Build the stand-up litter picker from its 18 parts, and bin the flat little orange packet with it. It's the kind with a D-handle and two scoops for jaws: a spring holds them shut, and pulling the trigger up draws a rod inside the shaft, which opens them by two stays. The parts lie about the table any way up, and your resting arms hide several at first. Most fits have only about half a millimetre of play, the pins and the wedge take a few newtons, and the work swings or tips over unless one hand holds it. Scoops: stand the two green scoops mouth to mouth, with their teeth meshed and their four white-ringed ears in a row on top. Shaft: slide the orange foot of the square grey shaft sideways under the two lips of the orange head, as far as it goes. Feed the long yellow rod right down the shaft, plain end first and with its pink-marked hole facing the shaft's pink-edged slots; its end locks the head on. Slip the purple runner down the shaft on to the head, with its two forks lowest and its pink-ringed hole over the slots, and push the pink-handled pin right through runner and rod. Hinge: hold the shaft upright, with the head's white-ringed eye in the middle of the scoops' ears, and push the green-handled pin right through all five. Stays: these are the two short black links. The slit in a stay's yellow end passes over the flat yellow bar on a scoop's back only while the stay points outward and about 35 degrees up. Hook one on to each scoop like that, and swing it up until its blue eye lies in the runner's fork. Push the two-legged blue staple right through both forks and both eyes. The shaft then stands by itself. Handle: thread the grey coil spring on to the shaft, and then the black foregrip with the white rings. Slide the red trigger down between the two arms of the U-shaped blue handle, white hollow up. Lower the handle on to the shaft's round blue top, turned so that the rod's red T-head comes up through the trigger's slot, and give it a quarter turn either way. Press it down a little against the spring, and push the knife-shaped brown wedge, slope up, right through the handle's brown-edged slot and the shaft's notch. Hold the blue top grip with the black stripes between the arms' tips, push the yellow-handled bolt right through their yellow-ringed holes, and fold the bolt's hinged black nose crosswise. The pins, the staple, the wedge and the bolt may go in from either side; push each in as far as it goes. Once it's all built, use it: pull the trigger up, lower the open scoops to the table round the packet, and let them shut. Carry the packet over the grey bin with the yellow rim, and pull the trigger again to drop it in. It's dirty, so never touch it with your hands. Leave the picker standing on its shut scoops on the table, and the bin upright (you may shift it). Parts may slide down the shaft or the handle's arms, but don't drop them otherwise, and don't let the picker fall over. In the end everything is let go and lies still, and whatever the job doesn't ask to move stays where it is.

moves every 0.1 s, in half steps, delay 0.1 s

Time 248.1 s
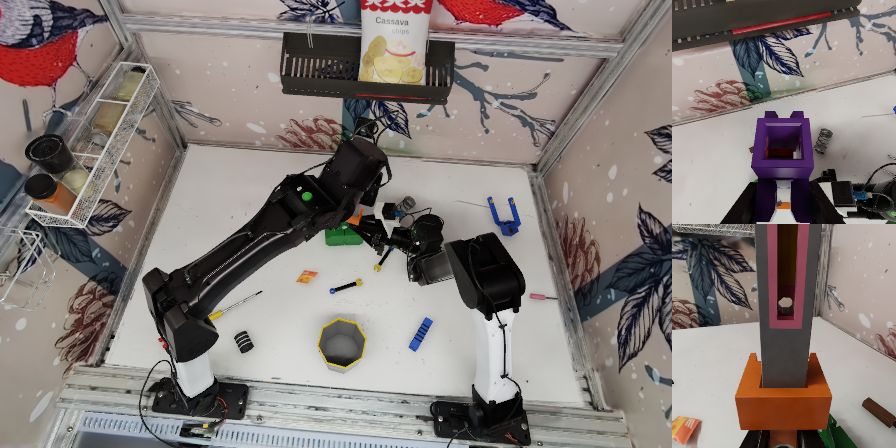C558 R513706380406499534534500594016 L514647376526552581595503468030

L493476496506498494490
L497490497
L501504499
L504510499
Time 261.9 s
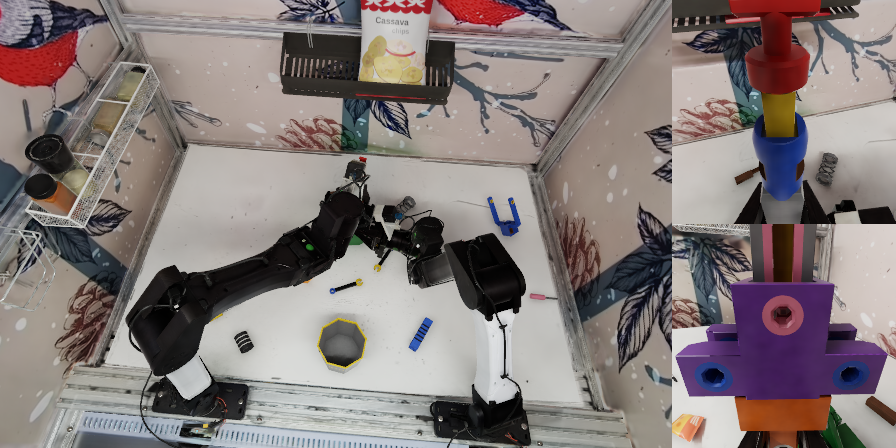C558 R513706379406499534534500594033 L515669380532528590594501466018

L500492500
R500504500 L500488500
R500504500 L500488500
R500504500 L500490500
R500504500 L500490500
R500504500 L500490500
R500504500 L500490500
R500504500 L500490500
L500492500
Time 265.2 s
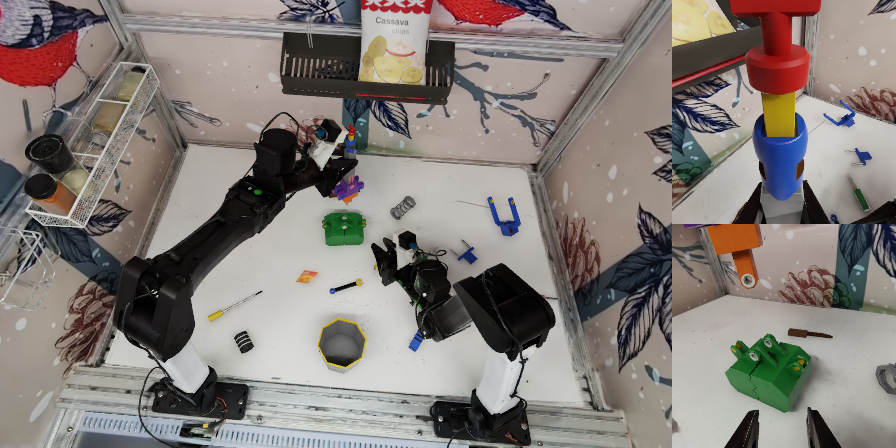C558 R531711368452517586588514546029 L512655389585524546547502412018

R551520495479564498500 L506528483496570507490
R553522491479564498500 L503532483494570506490
R554522490477564497500 L500554480493564504490
R554522487479564495500 L498574477490556501490
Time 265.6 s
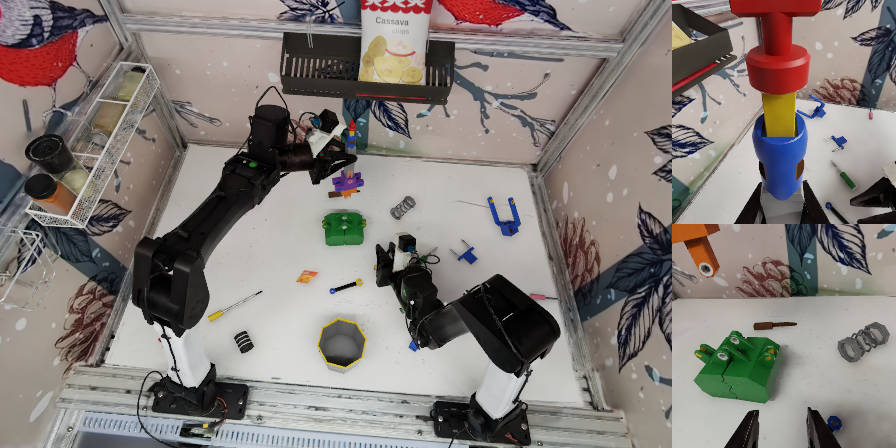C558 R535713366477526594597517519029 L512655392594525521520507402018

R553520488479564495500 L498588472487540501490
R548514490482564495500 L499586476487528501490
R548514487482564495500 L499576479489518500490
R548516484482564495500 L499576482490514498490
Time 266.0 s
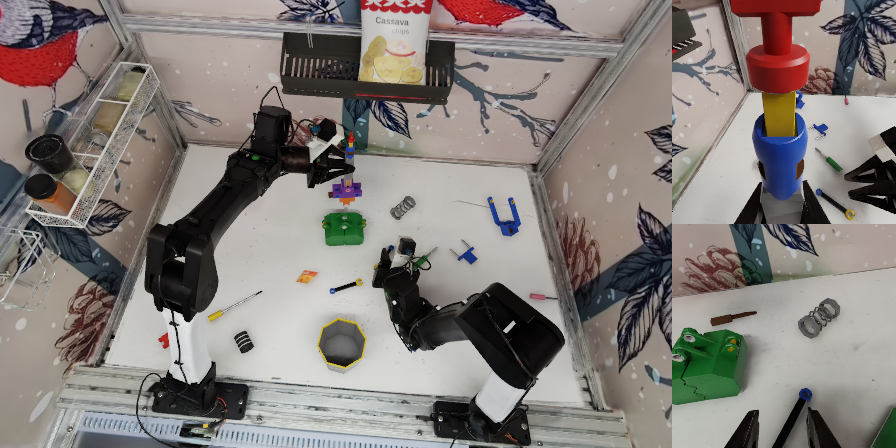C558 R539715364503535594598516491029 L512664390596526509508505400018

R550518480480562494500 L499566487490510498490
R550516477480560494500 L499548490492510500490
R550518474480556491500 L499530493493510498490
R550520471482554490500 L499526493493510498490
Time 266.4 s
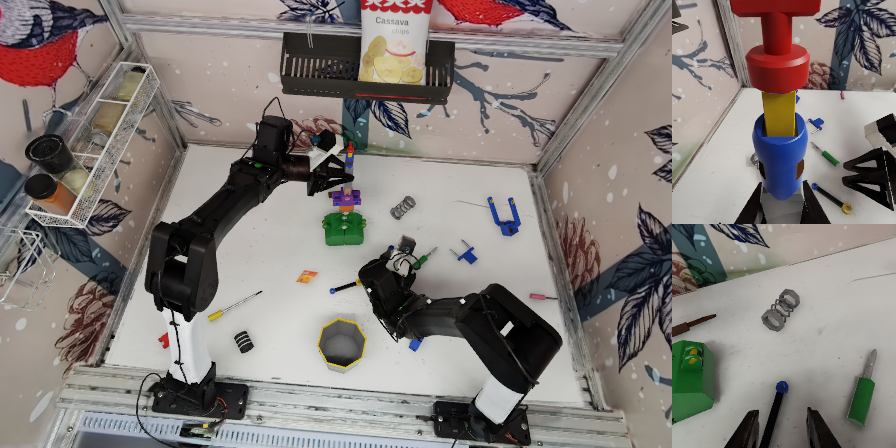C558 R542716363527542587592516464029 L512668389596526507506505400018

R549526467479550487500 L499526493492508500490
R549530464479548484500 L499528493490508498490
R549524461481546483500 L499526496492506500490
R549516461482542484500 L499518496492504500490
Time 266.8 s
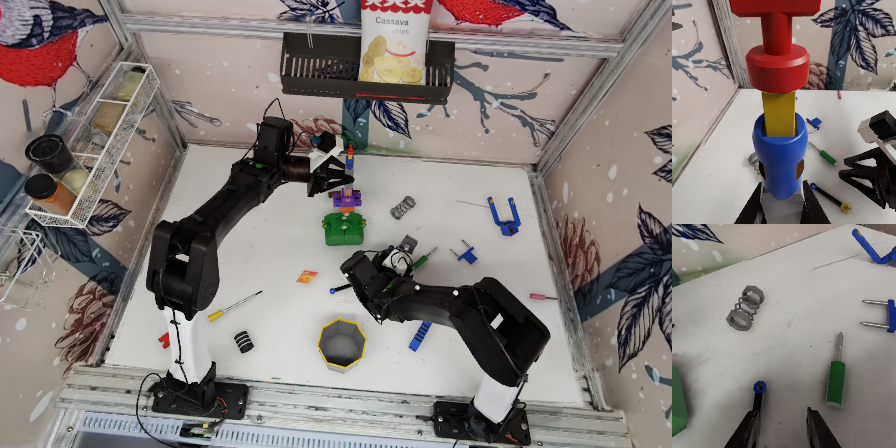C558 R545718362545548575581513443029 L512670389597526504504503400018

R546510464485534484500 L499510496
R545506466486532483500 L499504496
R543506467485530481500 L499504496
R540506470485532481500 L499504499
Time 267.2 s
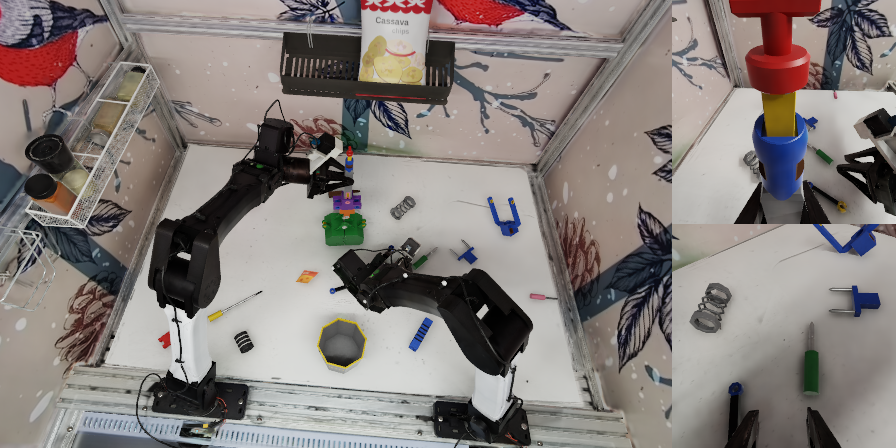C558 R548720359556552565571509431029 L512671389597525503503502400018

R537502472488522481500 L499504499
R533498477489514483500
R530496479490508484500
R524496488492504486500
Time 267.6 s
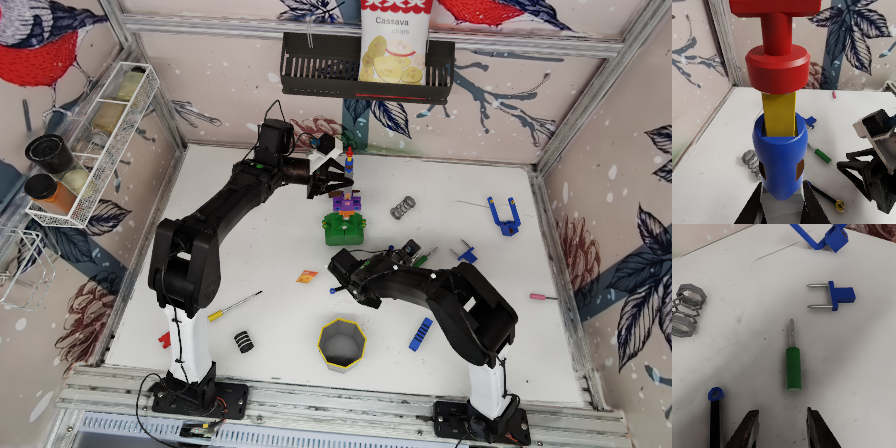C558 R550720357562552558565506425029 L512672388597526503503501400018

R520496492493504487500
R519496493493502487500
R514496495495502489500
R511498495496500490500
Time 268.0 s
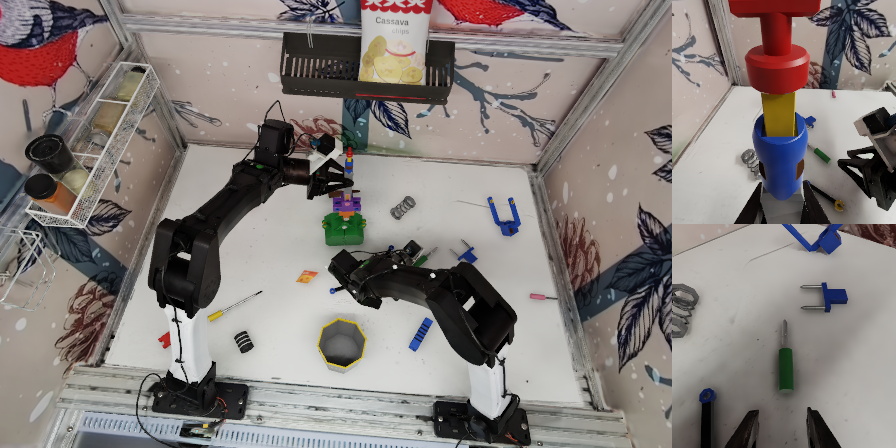C558 R551720356564552557565503424029 L512672388597526503503500400018

R509498497497500491500
R504498499
hold
hold
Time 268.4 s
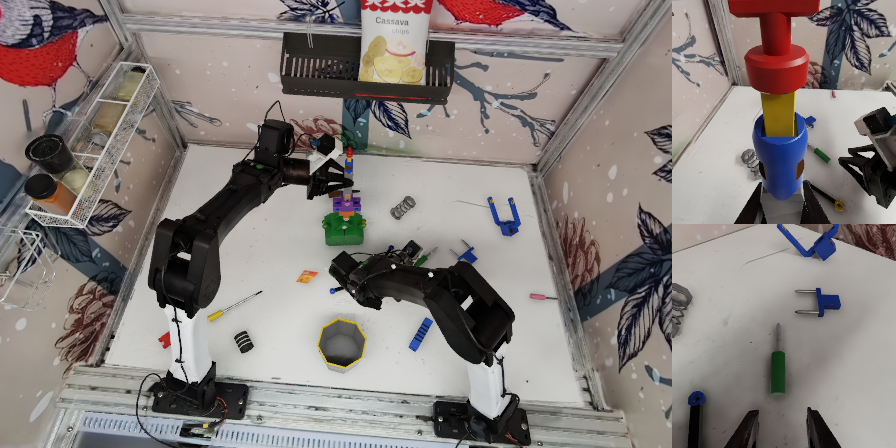C558 R552720355566550556565499424029 L512672388597526503503500400018

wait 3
R503510509
R507520519501498501500
R511530523
R515536524
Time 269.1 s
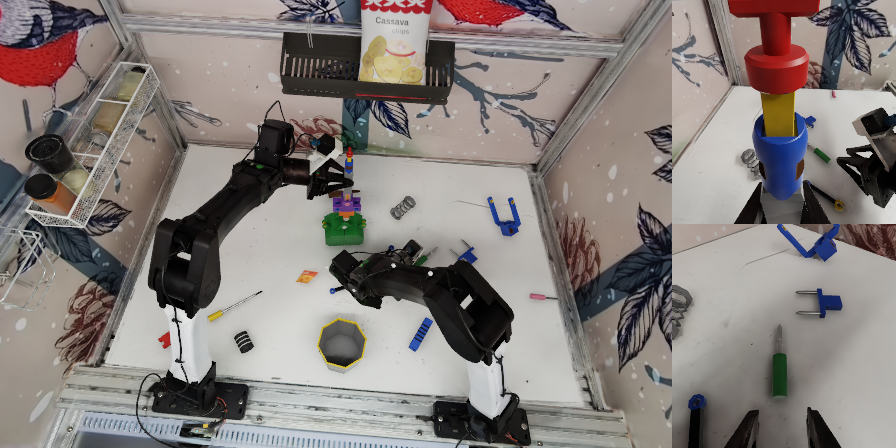C558 R553721358566550556564501424029 L512672388597526503503500400018

R517542520
R517542517
R511532514
R510526513
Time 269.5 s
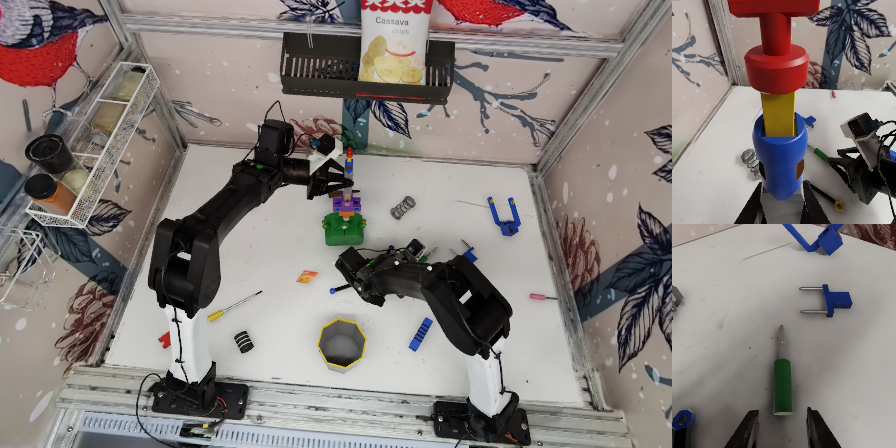C558 R556726360566550556564500423029 L512672388597526503503500400018

R508524511
R510526507
R511524506
R508524506
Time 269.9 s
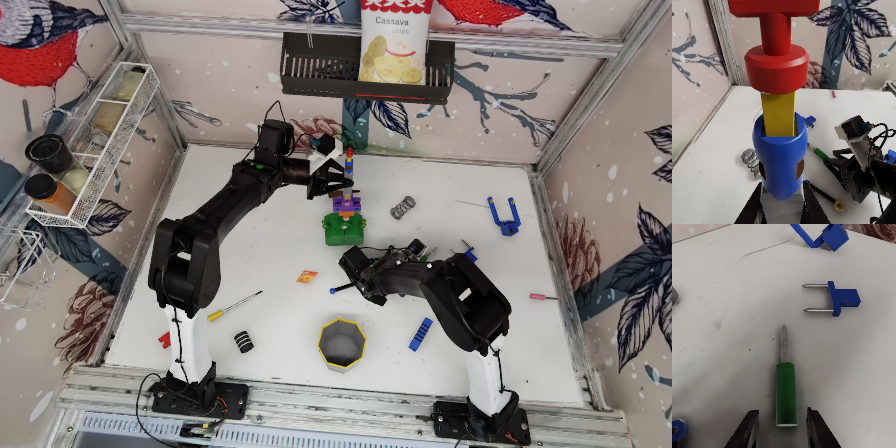C558 R557729362566550556565501424029 L512672388597526503503500400018

R508522506
R510524504
R511522503
R507516502
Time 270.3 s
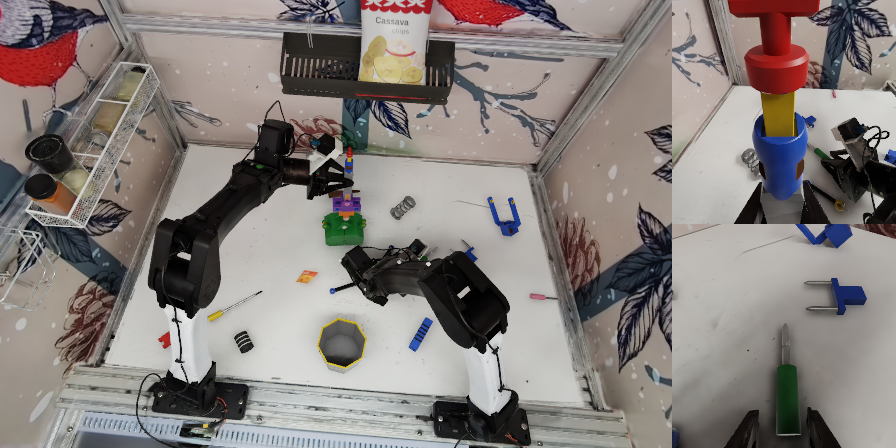C558 R558731363566550557565501424029 L512672388597526503503500400018

R504512501
R501510499
R503510497
R504510496
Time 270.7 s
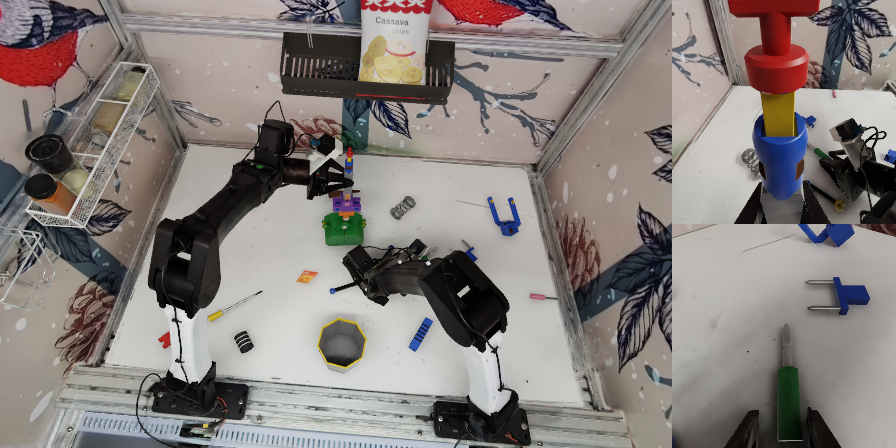C558 R558731363566550557565501424029 L512672388597526503503500400018

R504510496
R503508497
R501506499
hold
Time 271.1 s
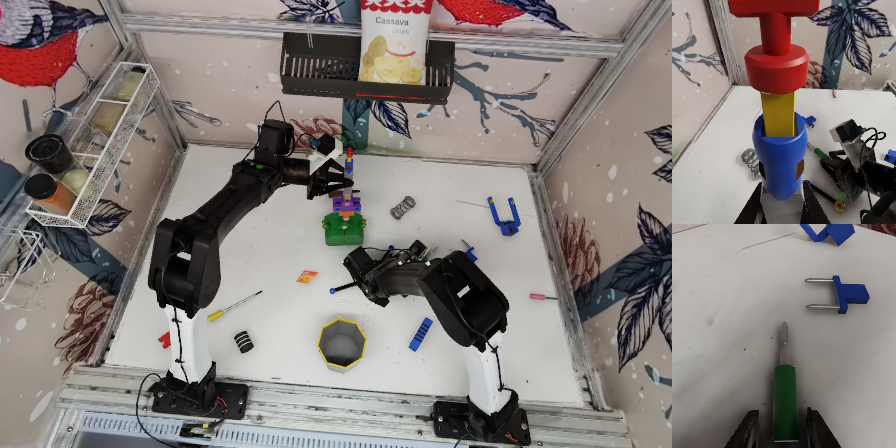C558 R558732363565550557566500425029 L512672388597526503503500400018

hold
hold
hold
R500500500500500503471
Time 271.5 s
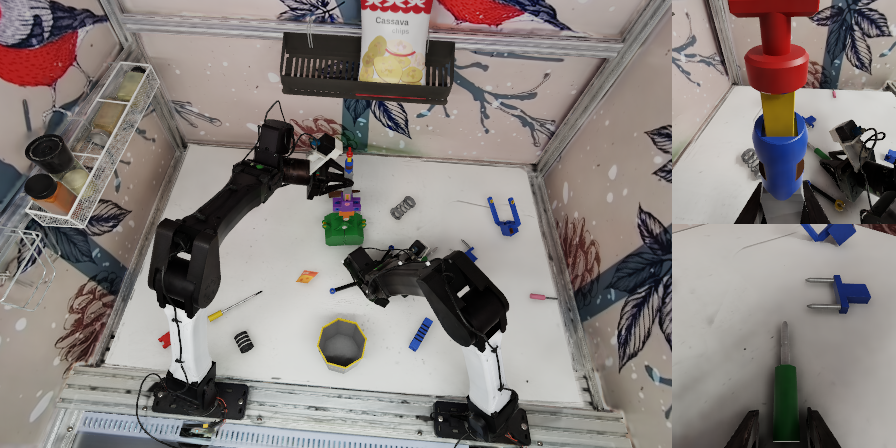C558 R559733363565550557566500425029 L512672388597526503503500400018

R500500500500500503471
R500500500500500503486
R499500499500500503486
R499500499500500503486
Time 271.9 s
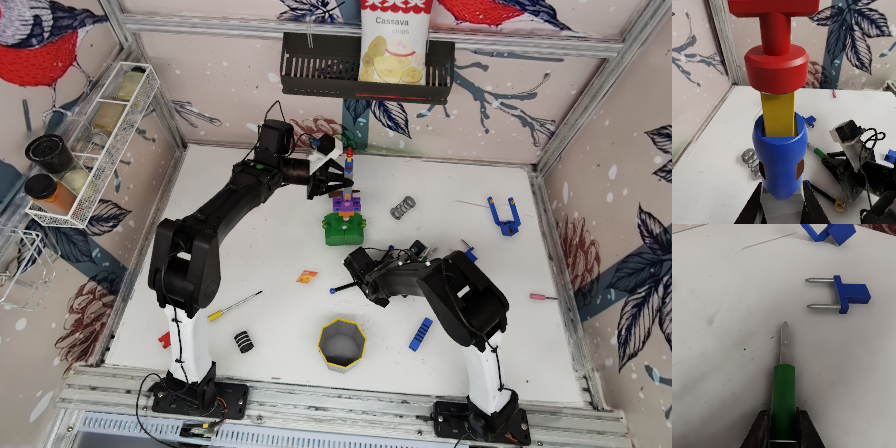C558 R559733363565549557566501425015 L512672388597526503503500400018

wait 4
R500472497
R500444497
R479420498497490503490
R456404503500480503490
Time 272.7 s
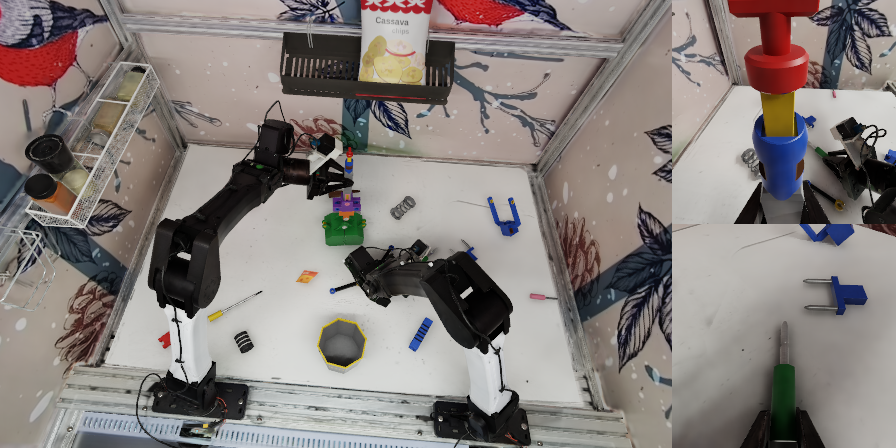C558 R559729362564551557566500425015 L512672388597526503503500400018

R431414506499466501490
R409428507499456501490
R423450507499464501490
R423456507499464501490
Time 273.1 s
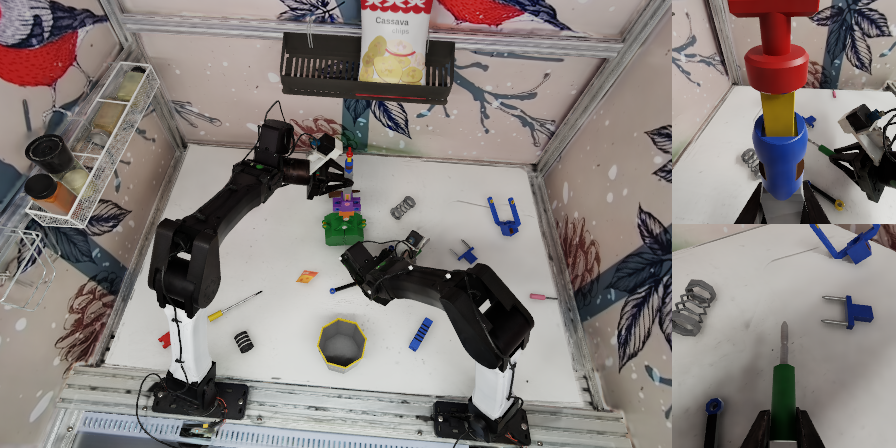C558 R549719362553554565578500437015 L512672388597526503503500400018

R421458507500460503490
R432460507503466503490
R421460504506462503490
R412464504507458504490
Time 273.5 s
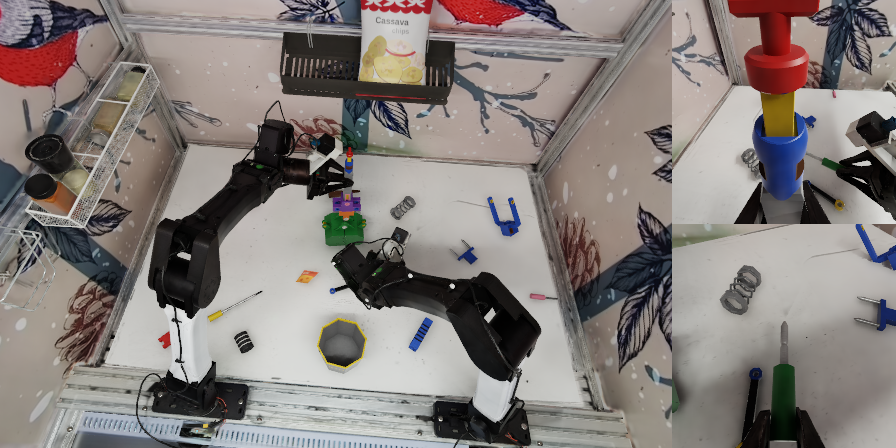C558 R541716362542556571587498451015 L512672388597526503503500400018

R401476498508452503490
R394480494513448504490
R391482494515446505490
R395480495517450506490
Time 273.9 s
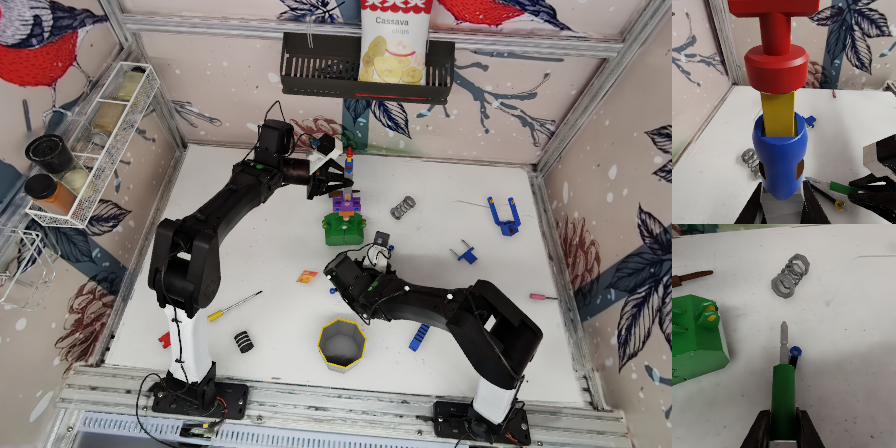C558 R529719359524557579596495474015 L512672388597526503503500400018

R412470504518462507490
R421468507518468510490
R431470506517472509490
R435476502514472509490
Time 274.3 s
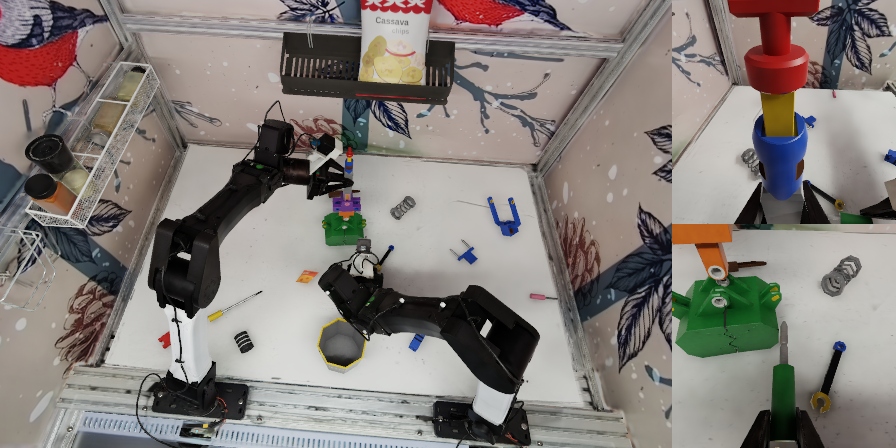C558 R519719358510554584600497491015 L512672388597526503503500400018

R439480500513476507490
R449480502513482507490
R459480509511488509490
R467484515510492507490
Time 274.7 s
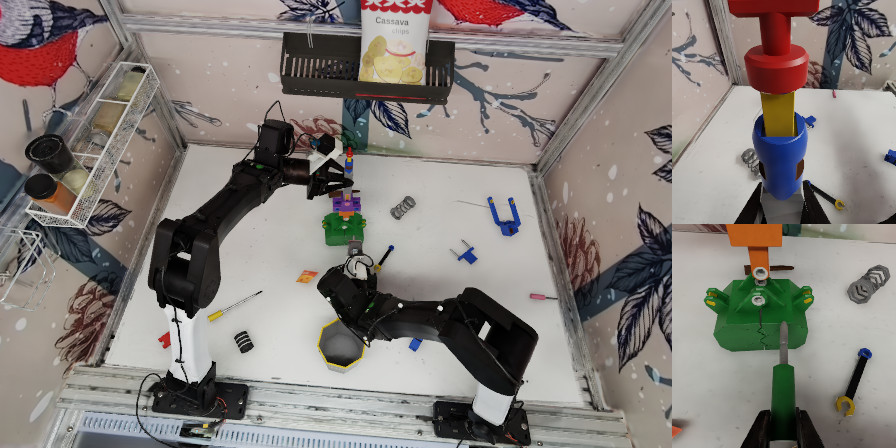C558 R514718357501552586600498500015 L512672388597526503503500400018

R473488521508492506490
R474490525507494504490
R474488528507494504490
R475484526507496507490
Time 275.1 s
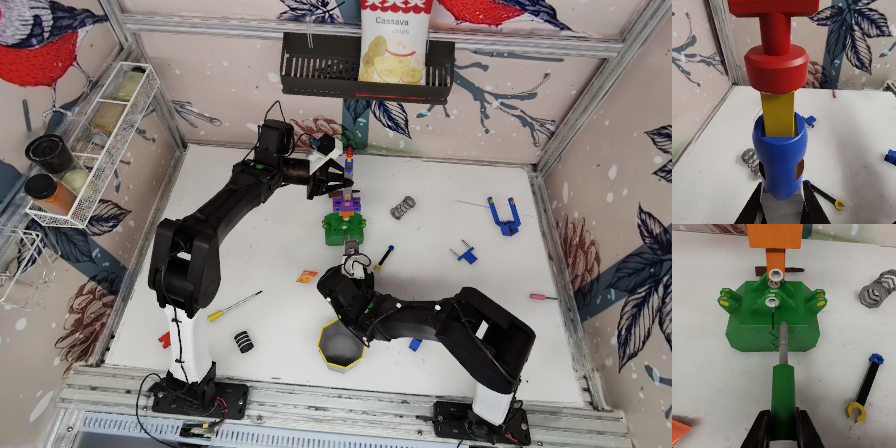C558 R513719358499552585600496504015 L512672388597526503503500400018

R475478524508498509490
R473474521510498510490
R473476518510498510490
R474476516510500510490
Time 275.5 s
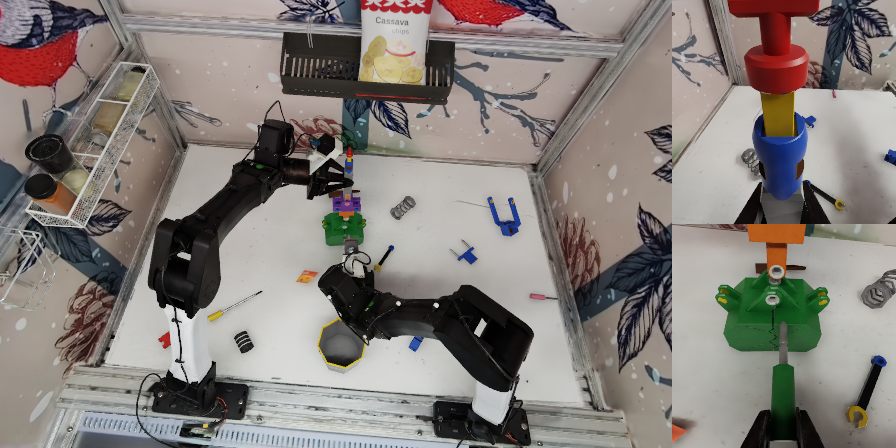C558 R513719359498552585600496505015 L512672388597526503503500400018

R476476518510500510490
R480478514508500509490
R487484510506500506490
R494492503
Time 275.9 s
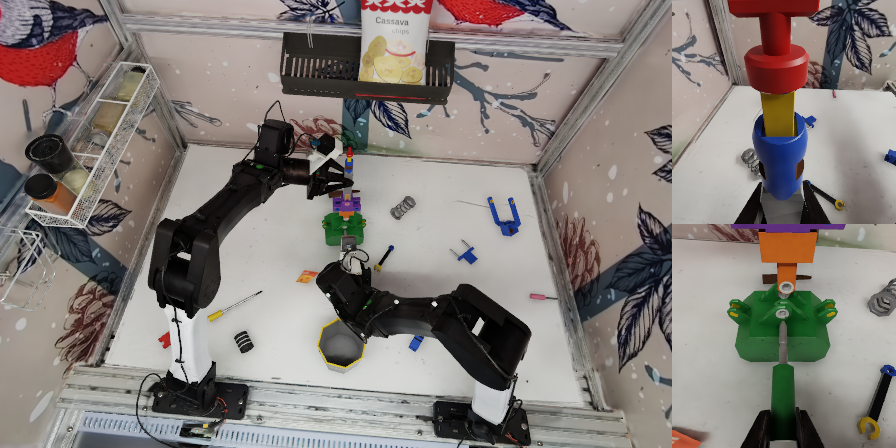C558 R510717361496549587600500505015 L512672388597526503503500400018

hold
hold
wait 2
L497500500500498500490
L493500498500494500490
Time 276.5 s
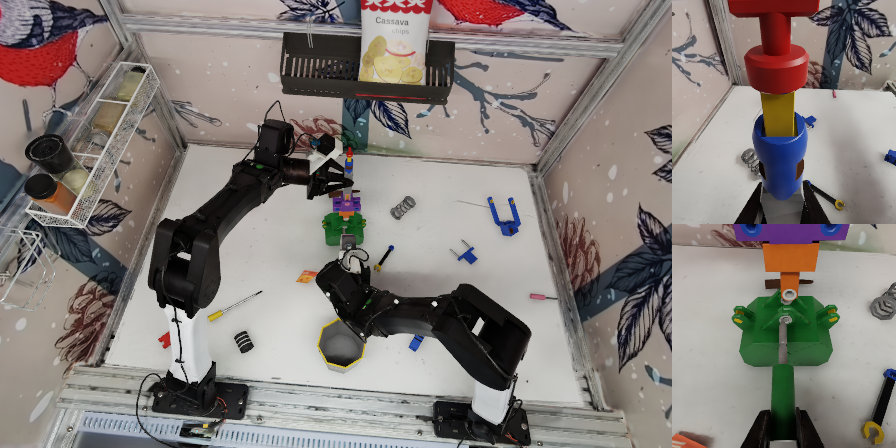C558 R510716361495549587600501505015 L512672388597526503503500400018

L493504498
L496504501
L500502506
L500506506
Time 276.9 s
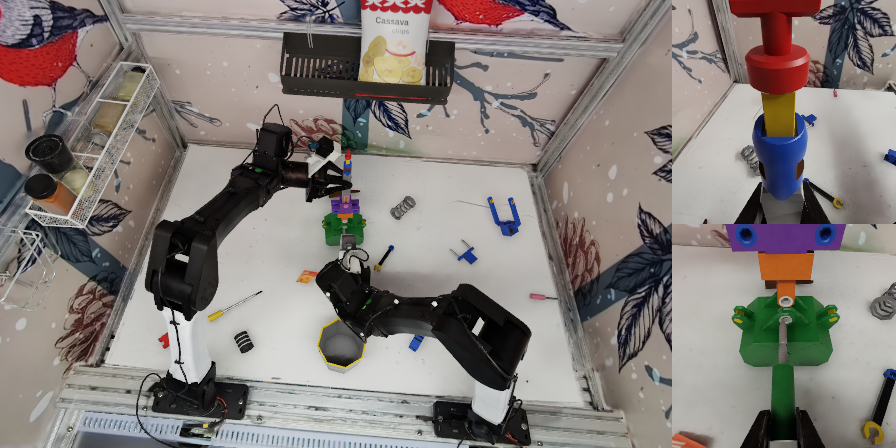C558 R510716361495549587600501505015 L511673388597526505505500400018

L500510503
L500514503
L500518503
L500522503
